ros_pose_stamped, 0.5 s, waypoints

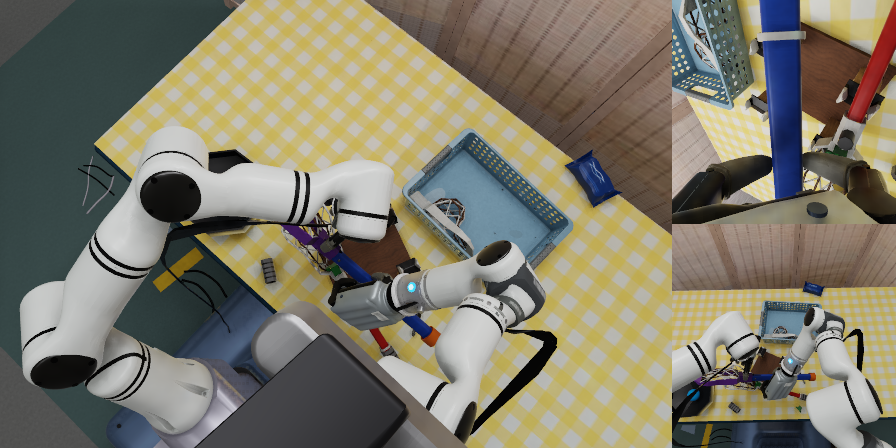R 334 14 198, 53 30 -79, -84 16 -51, 21, tips -10 79 127, -9 125 134, -15 89 80, -33 88 75, -52 93 72. L 330 109 230, -78 10 -62, 62 7 -78, 24, tips -7 77 128, -5 126 136, 5 90 80, 22 91 75, 41 97 72. Camera 210 -18 1110, 17 16 -97, 67 -74 0
right_pose: {position: {x: 0.3338, y: 0.0136, z: 0.1977}, orientation: {x: -0.645, y: 0.692, z: -0.077, w: 0.314}}
right_gripper: {position: 0.0210}
right_thumb: {thumb_x: -0.0103, thumb_y: 0.0792, thumb_z: 0.1269}
right_index: {index_x: -0.0087, index_y: 0.1247, index_z: 0.1345}
right_middle: {middle_x: -0.0155, middle_y: 0.0887, middle_z: 0.0804}
right_ring: {ring_x: -0.0333, ring_y: 0.0879, ring_z: 0.0754}
right_little: {little_x: -0.0524, little_y: 0.0933, little_z: 0.0722}
left_pose: {position: {x: 0.3295, y: 0.1088, z: 0.2300}, orientation: {x: -0.629, y: -0.642, z: 0.265, w: 0.349}}
left_gripper: {position: 0.0245}
left_thumb: {thumb_x: -0.0068, thumb_y: 0.0770, thumb_z: 0.1283}
left_index: {index_x: -0.0048, index_y: 0.1260, index_z: 0.1361}
left_middle: {middle_x: 0.0046, middle_y: 0.0903, middle_z: 0.0800}
left_ring: {ring_x: 0.0224, ring_y: 0.0912, ring_z: 0.0752}
left_little: {little_x: 0.0410, little_y: 0.0973, little_z: 0.0723}

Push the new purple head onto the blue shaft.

right_pose: {position: {x: 0.3338, y: 0.0137, z: 0.1975}, orientation: {x: -0.646, y: 0.692, z: -0.077, w: 0.314}}
right_gripper: {position: 0.0000}
right_thumb: {thumb_x: -0.0103, thumb_y: 0.0778, thumb_z: 0.1273}
right_index: {index_x: -0.0087, index_y: 0.1245, index_z: 0.1344}
right_ring: {ring_x: -0.0333, ring_y: 0.0879, ring_z: 0.0753}
left_pose: {position: {x: 0.3305, y: 0.0901, z: 0.2245}, orientation: {x: -0.629, y: -0.642, z: 0.266, w: 0.348}}
left_gripper: {position: 0.0000}
left_thumb: {thumb_x: -0.0068, thumb_y: 0.0769, thumb_z: 0.1284}
left_index: {index_x: -0.0048, index_y: 0.1253, index_z: 0.1359}
